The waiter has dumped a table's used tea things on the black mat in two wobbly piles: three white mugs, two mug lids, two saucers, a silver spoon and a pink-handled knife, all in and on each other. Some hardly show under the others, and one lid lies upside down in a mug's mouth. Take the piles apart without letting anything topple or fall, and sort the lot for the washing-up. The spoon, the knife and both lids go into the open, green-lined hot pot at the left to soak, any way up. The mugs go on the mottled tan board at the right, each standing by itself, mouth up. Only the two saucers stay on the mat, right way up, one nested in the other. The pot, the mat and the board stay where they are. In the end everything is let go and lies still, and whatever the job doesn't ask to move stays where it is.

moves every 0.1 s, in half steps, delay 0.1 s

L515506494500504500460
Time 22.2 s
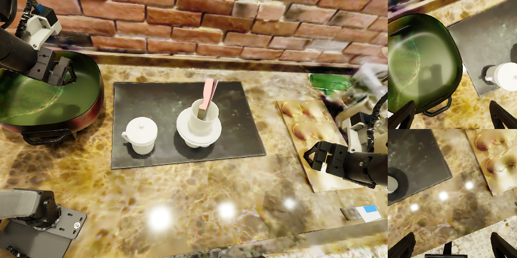C559 R601605295510588547597502476093 L434605340512587548597499477093

L533510488498508500460
L552516480498512502468
L559516475498514502488
L559516473500514502494
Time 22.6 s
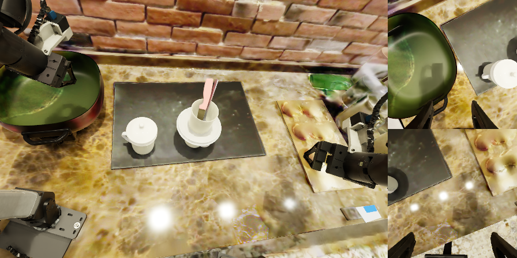C559 R601605295510588547597502476093 L441608338515588545595499469043

L557516475500514502500
L558518477500514502500
L558518477500514500500
L558518479500512500500
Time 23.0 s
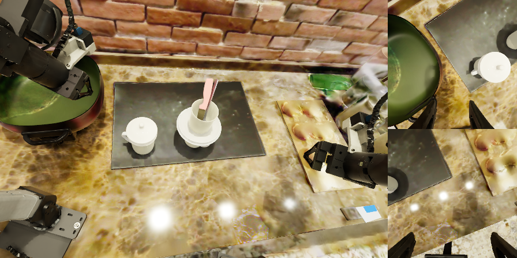C559 R601605295510588547597502476093 L451611334519588543592500460043

L558516477500512500500
L560516477500514502500
L560518477500514502500
L562520477498514502500
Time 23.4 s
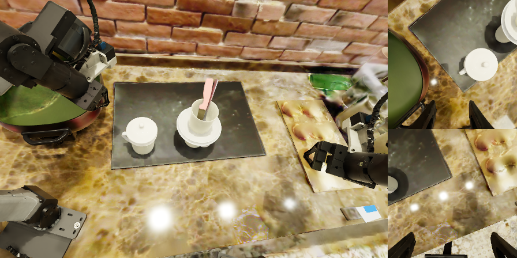C559 R601605295510588547597502476093 L462614329523589540586500449043

L564524478498514502500
L564530482496514502500
L559534487496514502500
L549530490498510502500
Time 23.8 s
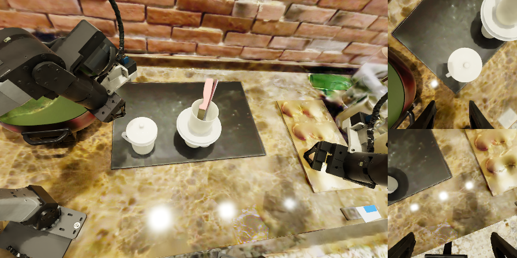C559 R601605295510588547597502476093 L473618325526590536580500440043

L534522494500506502500
L522522499500504502500
L515524506500504502500
L513528507
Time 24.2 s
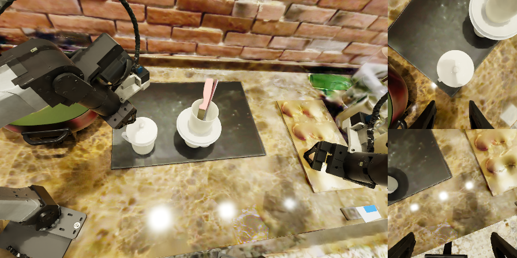C559 R601605295510588547597502476093 L477621325527590535578500437043

L513526505498506502500
L515522504498506502500
L514520502498508502500
L512520503498508502500
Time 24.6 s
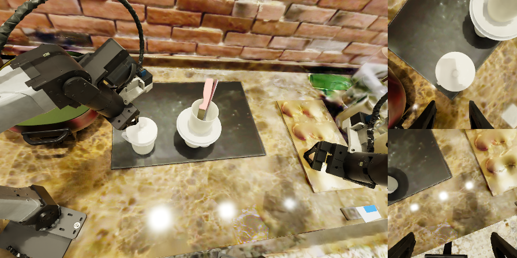C559 R601605295510588547597502476093 L479624326527590534577501436043

L512522499498508502500
L510516497498506502500
L507512495
L505508495
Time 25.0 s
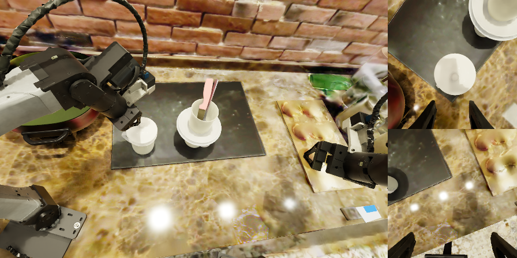C559 R601605295510588547597502476093 L480626326527590534576501435043

L504508496
L504508496
L504508496
L502508496
L502506496
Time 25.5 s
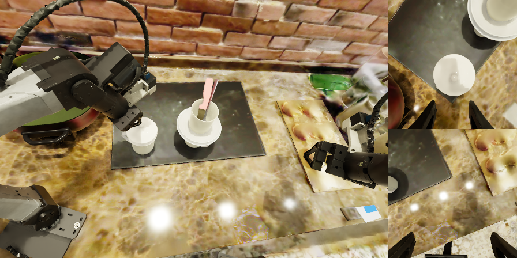C559 R601605295510588547597502476093 L480627326527590533575502434043

L500502496
hold
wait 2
L507520505
L513540511
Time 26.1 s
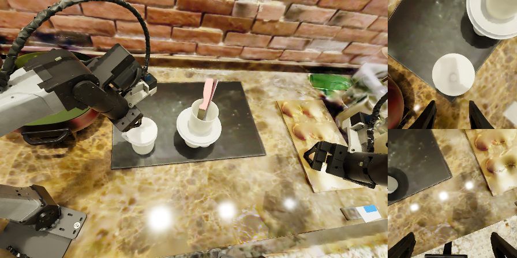C559 R601605295510588547597502476093 L480627326527591533575501434043

L518552516
L520548520
L521534524504500496500
L518514518505500493500
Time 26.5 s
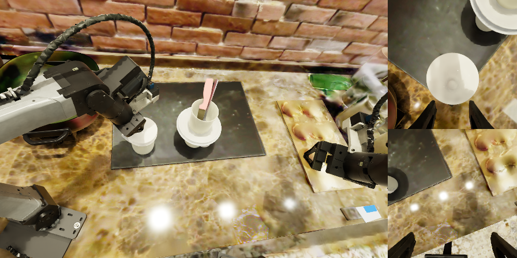C559 R601605295510588547597502476093 L482637327525592530575501434043

L516510516505500493500
L512510515505500495500
L512514513
L510516513
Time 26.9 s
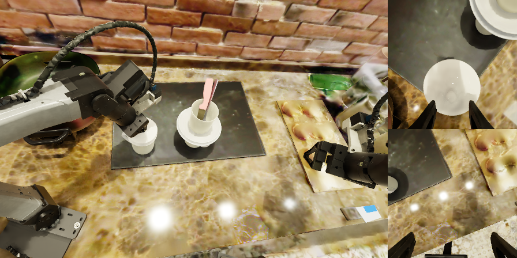C559 R601605295510588547597502476093 L483639328527591531574501433043

L510516513
L510514513
L509512511
L507508509
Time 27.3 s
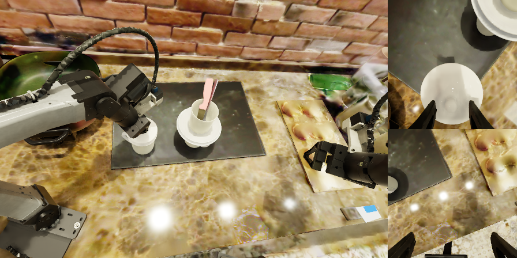C559 R601605295510588547597502476093 L485642330527591532574501433043

L503504508
L503500506
L503500506
L500500504
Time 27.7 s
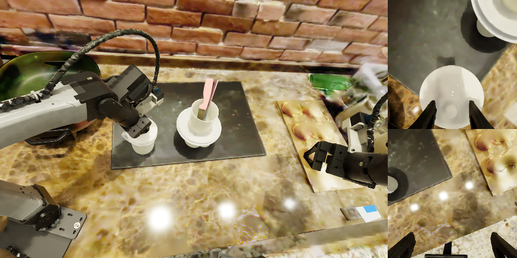C559 R601605295510588547597502476093 L485642330527591532574501433043

L500500504
hold
hold
hold
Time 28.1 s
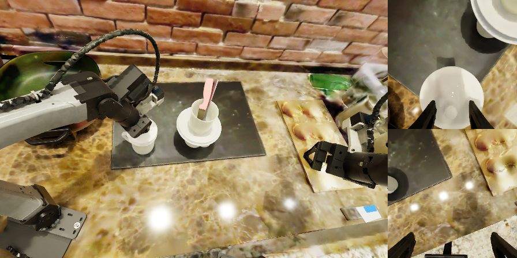C559 R601605295510588547597502476093 L485642330528590532574501433043

L498500502500498500460
L498502500500498500460
L498500500500498500480
L498500500500498500485
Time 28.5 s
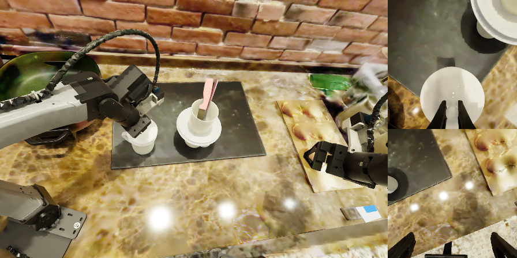C559 R601605295510588547597502476093 L485642330528590533574501433016

L498500500500498500485
L498500500500498500485
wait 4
L500486500
L500472500
L492450503498494500490
L489430507500490500490
L469418524502484498490
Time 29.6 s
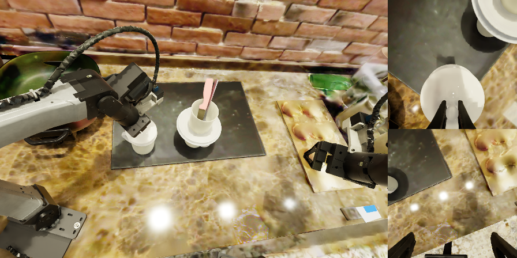C559 R601605295510588547597502476093 L485640330527591532575501434016

L446422535502480500490
L423440543500476502490
L418452542500478502490
L422462539500482502490
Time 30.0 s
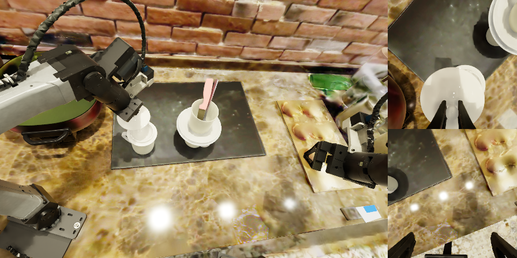C559 R601605295510588547597502476093 L475629337523591536584500446016

L426462539502484500490
L431462542504486500490
L433464546504488498490
L433472550502488498490
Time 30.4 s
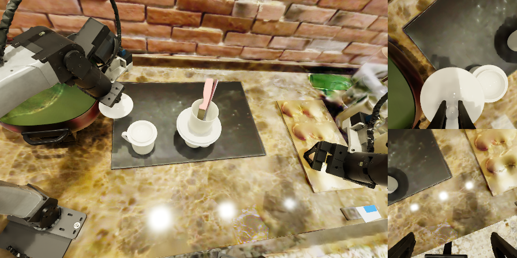C559 R601605295510588547597502476093 L464627343517591538590501456016

L434478552502488498490
L458480535502494498490
L460484537504494498490
L457484543506492497490
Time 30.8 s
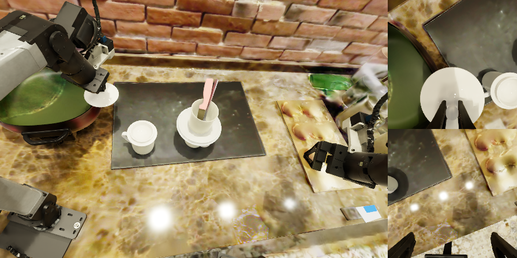C559 R601605295510588547597502476093 L452626351512592538594501466016

L461484543506494497490
L452488552506490497490
L451488558508490497490
L452486558510490497490
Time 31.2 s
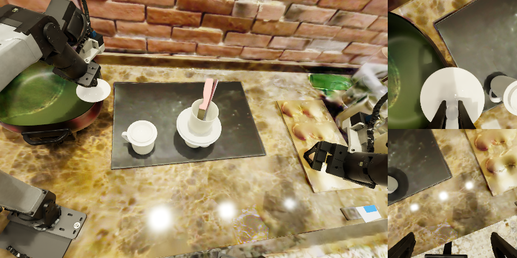C559 R601605295510588547597502476093 L444628357509592537596501473016

L447486563510488497490
L447486565512488497490
L444486571512488497490
L440496572512486499490
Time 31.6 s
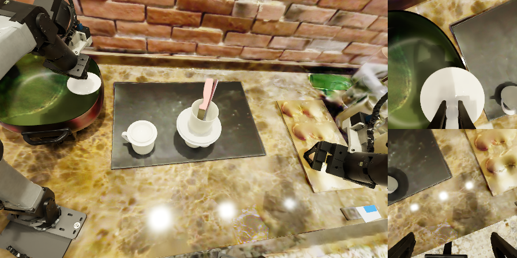C559 R601605295510588547597502476093 L434630365506592538599501484016

L442502571510486499490
L442508569510486499490
L444518567510484499490
L447528565512482499490
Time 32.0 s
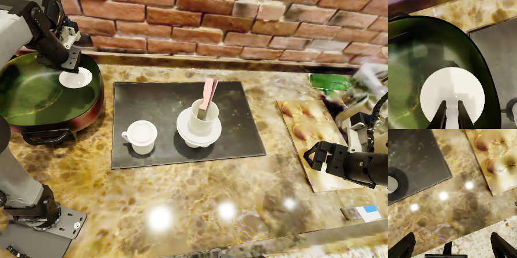C559 R601605295510588547597502476093 L425635373502593537600501492016

L460522553512486501490
L467532546512484501490
L472544538510484501490
L477534531508486501490
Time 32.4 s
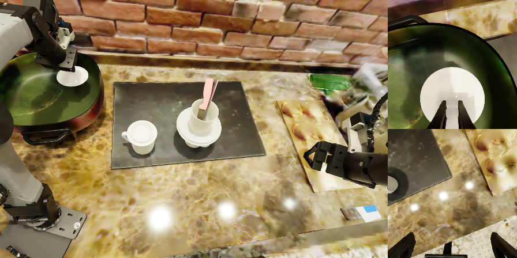C559 R601605295510588547597502476093 L420642378500592539600500499016

L479534529508486501490
L481528528510488503490
L483528524508488503490
L484518522508490501490
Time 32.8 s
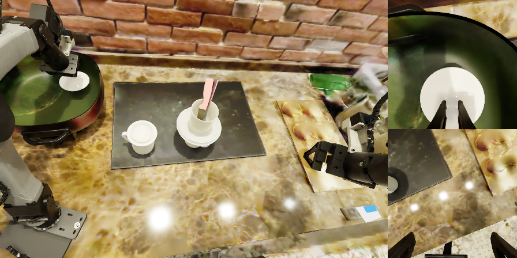C559 R601605295510588547597502476093 L418650380498592539600500506016

L486514522508492501490
L488512518508494501490
L490512515506494501490
L490512515506496501490
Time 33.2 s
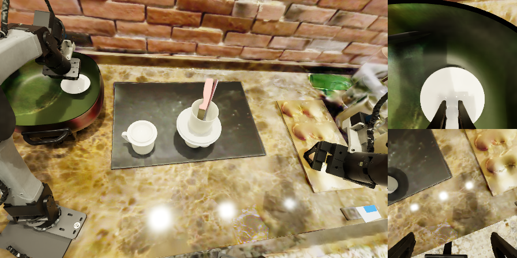C559 R601605295510588547597502476093 L418654381497592540600500508016

L490510515506496503490
L490512515506496503490
L490512515504496502490
L492506515504496502490
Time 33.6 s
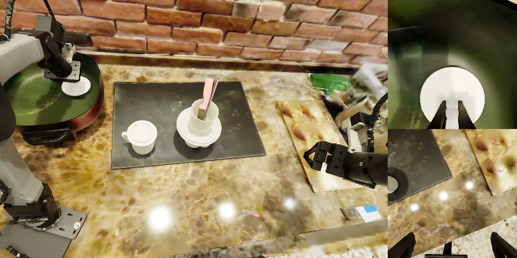C559 R601605295510588547597502476093 L418656381496592540600500510016

L492502515
L493496513
L493496511
L493496511
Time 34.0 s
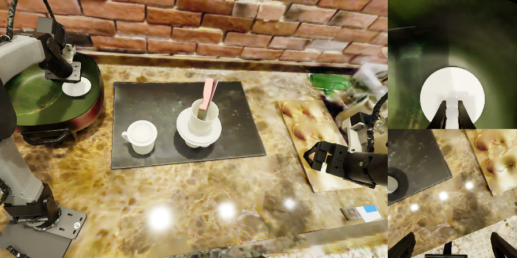C559 R601605295510588547597502476093 L417657381496591540599500511016

L493496511
L493496509
L495496507
L495494507
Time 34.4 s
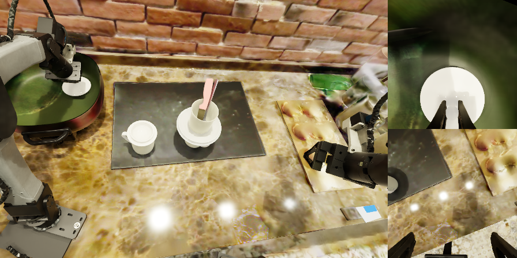C559 R601605295510588547597502476093 L417657382495591541599500511016

L496494504
L498494504
L498494504
L500494504
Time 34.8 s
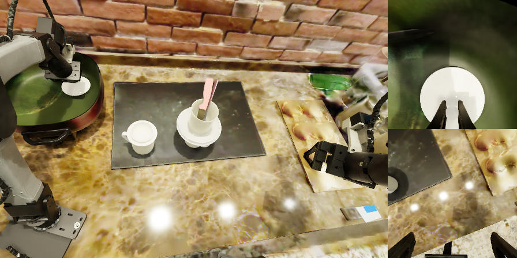C559 R601605295510588547597502476093 L417657382495591541599501511016

L500494504
L500496502
hold
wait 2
L500500500500502500540
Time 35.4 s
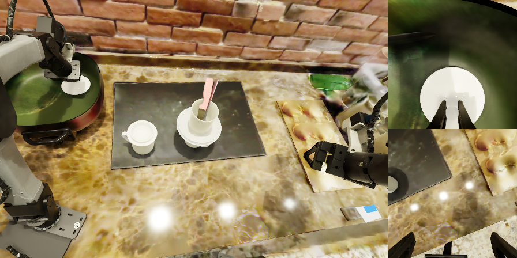C559 R601605295510588547597502476093 L417657383495591541599501511016

L500498500500502500540
L500488498500502500540
L502480496500500500532
L503466492498502500526
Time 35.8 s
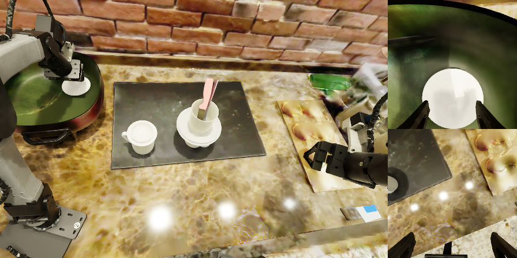C559 R601605295510588547597502476093 L416655384494590543599501511074

L502454486498504500511
L506438479496510500500
L509428473496514500500
L520418463496520498500
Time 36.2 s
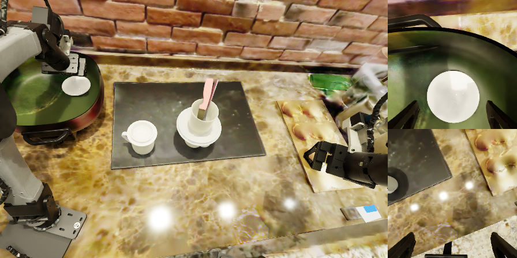C559 R601605295510588547597502476093 L416650385494590543599501510085

L529412454496524498500
L557416435494530497500
L581420418494536497500
L594444410492536497500
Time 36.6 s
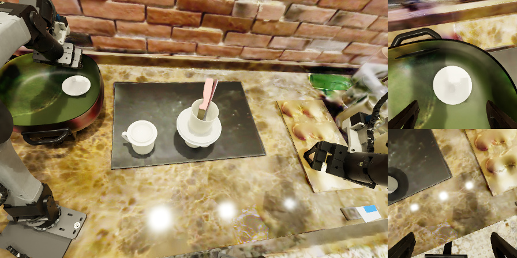C559 R601605295510588547597502476093 L418637381497589545600502501085

L601462414494536497500
L593484416492532497500
L587502415490530497500
L585506417490528497500
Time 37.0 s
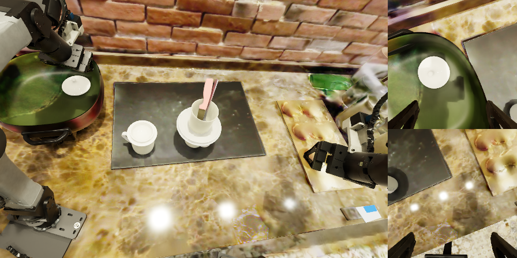C559 R601605295510588547597502476093 L432629371504589546599503485085

L577504422492526497500
L575500423494526499500
L573500419494526499500
L563502424494522499500
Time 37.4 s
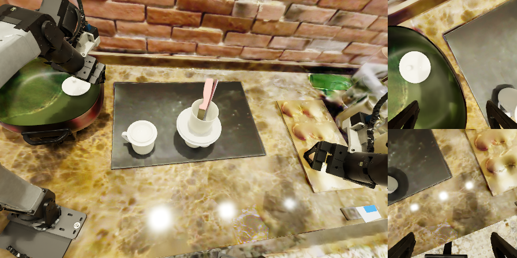C559 R601605295510588547597502476093 L444628362510589543596502473085

L559504420494522499500
L557508417494522499500
L549510424492518499500
L551510423492518499500
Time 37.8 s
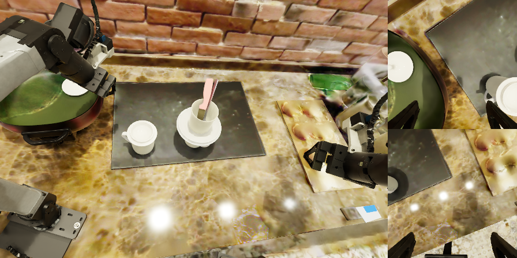C559 R601605295510588547597502476093 L455627351516589542591502459085

L553512421492518501500
L540516433492516501500
L540516431494516501500
L540516431494514501500
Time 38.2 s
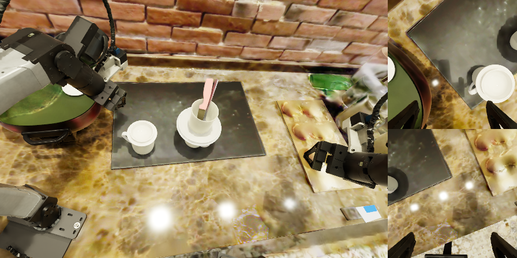C559 R601605295510588547597502476093 L463628343521589540587502451085

L551518423494518501500
L557516423496520500500
L551522434496516500500
L542526445496514502500
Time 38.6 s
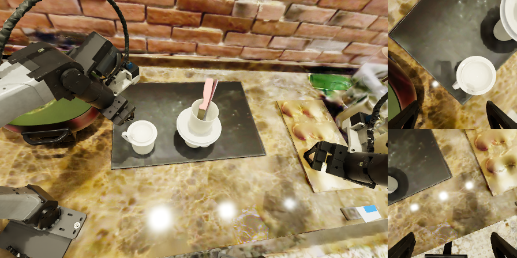C559 R601605295510588547597502476093 L472629332525590536580501440085

L535524456496510502500
L521518469498506500500
L514522478
L510526485498502500500
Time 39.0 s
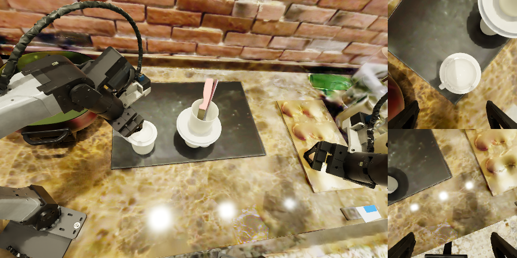C559 R601605295510588547597502476093 L477632328527590534577501437085

L512528482498504502500
L512524484498506500500
L510526485
L511526487498504502500
